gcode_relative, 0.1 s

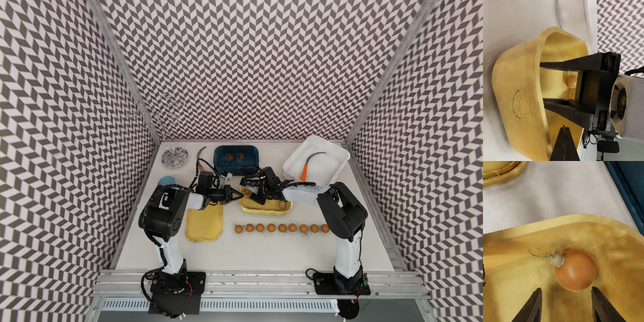R 370 22 31, 34 51 -79, 92 -34 18, 43. L 336 74 76, 16 -93 -32, -17 -34 92, 0. Camera -111 64 882, 63 1 -78, 1 -100 0

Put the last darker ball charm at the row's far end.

T1 G91 G1 X1.2 Y2.0 Z-2.0 A0.2 B0.0 C0.0 S41.8
T2 G91 G1 X0.3 Y0.0 Z0.0 A0.0 B0.0 C0.2 S0.0
